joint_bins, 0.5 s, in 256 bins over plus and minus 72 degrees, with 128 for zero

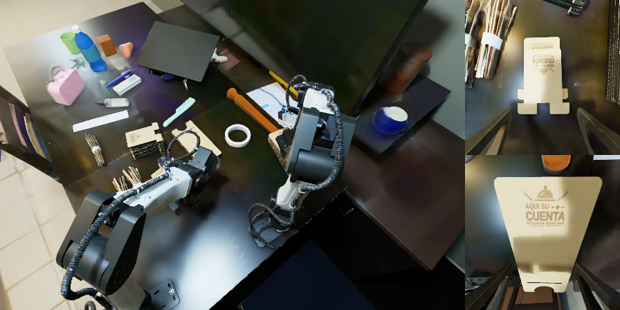R joints -48 86 59 -65 0 -43, 163 -407 80, -2 2 -100, -8 -100 -2, 94. L joints -56 104 62 -39 -28 -69, 255 -11 35, 47 14 -87, 26 -97 -1, 94. Camera -111 23 767, 45 -29 -85, -53 -85 1

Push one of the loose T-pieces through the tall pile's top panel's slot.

128 127 127 129 128 129 255 128 128 128 128 128 128 255
